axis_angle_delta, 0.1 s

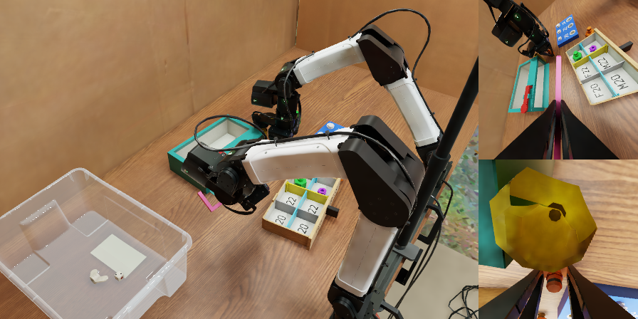R 405 -141 23, -2 -1 -100, 18 -98 0, 30. L 314 146 164, 25 -77 -59, -86 12 -51, 8. Camera -44 666 779, 46 -60 -66, -79 -61 0

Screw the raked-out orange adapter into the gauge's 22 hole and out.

right position: 0.2 0.0 2.9; rotation: -0.11 0.31 0.94 0.9; gripper: 0.0
left position: 0.0 0.0 0.0; rotation: 0.56 0.34 -0.75 0.1; gripper: 0.0
